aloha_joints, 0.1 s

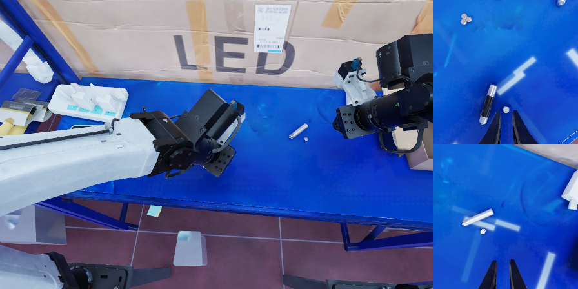R joints 8 91 62 -37 -4 -9, 360 -249 102, 39 12 -91, 30 -95 0, 16. L joints -46 100 62 -23 -3 -8, 294 24 62, 37 -29 -88, -60 -80 1, 15. Camera 60 4 556, 46 6 -89, 6 -100 -4
[-0.799, 1.751, 1.075, -0.408, -0.058, -0.147, 0.16, 0.134, 1.580, 1.078, -0.652, -0.065, -0.165, 0.17]

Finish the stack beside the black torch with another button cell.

[-0.727, 1.627, 1.123, -0.614, -0.090, -0.228, 0.17, 0.134, 1.580, 1.078, -0.652, -0.065, -0.165, 0.16]
